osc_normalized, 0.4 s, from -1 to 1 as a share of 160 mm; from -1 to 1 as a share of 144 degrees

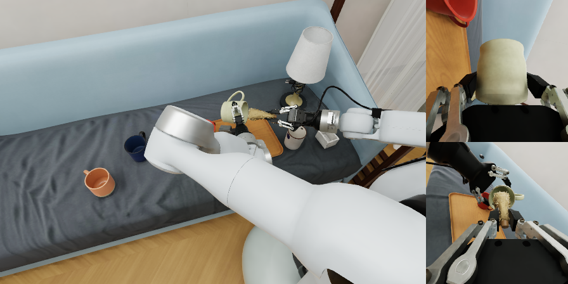R 528 35 229, 61 73 -30, 74 -39 55, 21. L 609 123 193, 93 -20 -31, 34 12 93, 85. Camera 12 406 974, 52 -17 -84, -31 -95 0

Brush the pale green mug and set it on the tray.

[-0.251, -0.310, 0.175, 0.000, 0.000, 0.000, 1.00, 0.108, -0.301, -0.154, -0.158, 0.090, 0.008, 0.10]
